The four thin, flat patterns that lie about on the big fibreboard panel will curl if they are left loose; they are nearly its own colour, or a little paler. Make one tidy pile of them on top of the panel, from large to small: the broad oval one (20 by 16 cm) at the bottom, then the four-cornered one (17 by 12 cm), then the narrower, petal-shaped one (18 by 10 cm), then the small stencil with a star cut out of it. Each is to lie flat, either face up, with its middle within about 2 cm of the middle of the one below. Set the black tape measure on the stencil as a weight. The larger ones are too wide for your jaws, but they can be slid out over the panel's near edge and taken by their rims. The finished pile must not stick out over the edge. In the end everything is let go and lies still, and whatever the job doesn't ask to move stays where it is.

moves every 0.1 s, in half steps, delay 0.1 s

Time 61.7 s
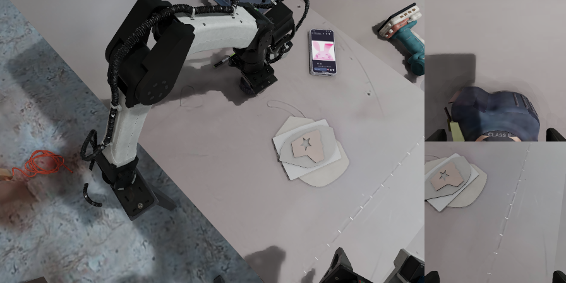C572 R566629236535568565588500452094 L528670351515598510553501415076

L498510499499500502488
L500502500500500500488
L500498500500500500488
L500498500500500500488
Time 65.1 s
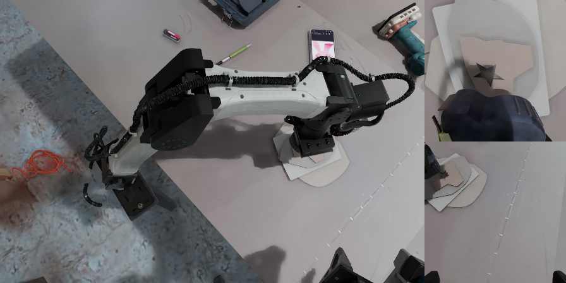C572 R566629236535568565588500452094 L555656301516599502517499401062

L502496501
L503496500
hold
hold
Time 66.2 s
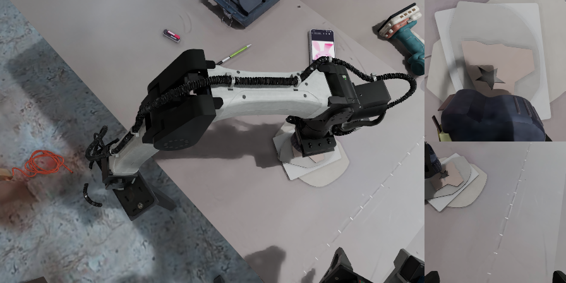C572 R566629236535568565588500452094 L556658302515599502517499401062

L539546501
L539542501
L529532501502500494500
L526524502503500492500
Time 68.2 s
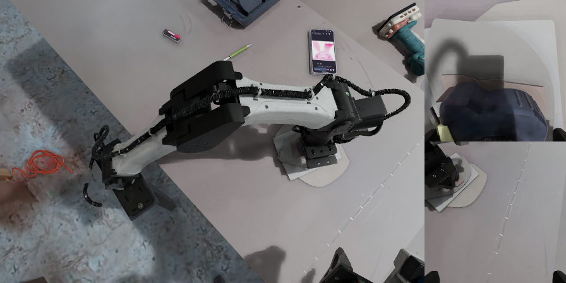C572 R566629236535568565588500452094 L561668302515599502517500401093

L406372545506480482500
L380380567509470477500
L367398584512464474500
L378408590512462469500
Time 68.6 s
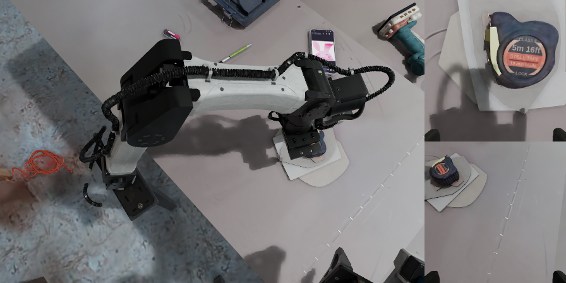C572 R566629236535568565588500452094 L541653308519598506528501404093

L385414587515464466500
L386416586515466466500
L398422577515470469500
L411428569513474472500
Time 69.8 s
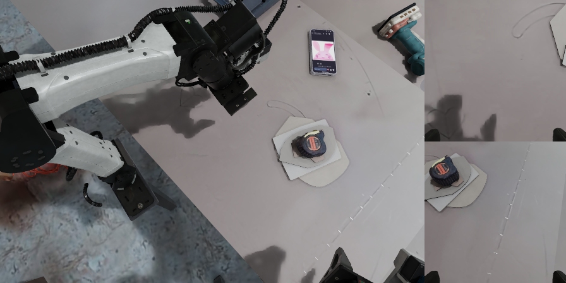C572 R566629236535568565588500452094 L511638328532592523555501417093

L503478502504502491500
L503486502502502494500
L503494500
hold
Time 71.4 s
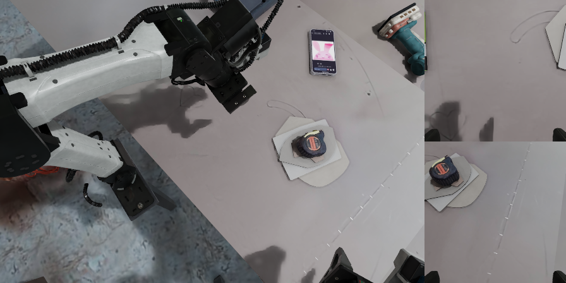C572 R566629236535568565588500452094 L511635328536590524555501416093

hold
hold
hold
hold
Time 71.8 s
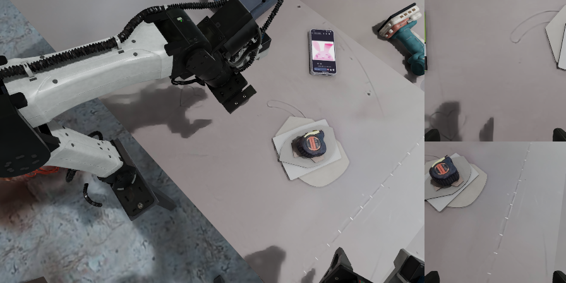C572 R566629236535568565588500452094 L511635328536590524555501416093

done
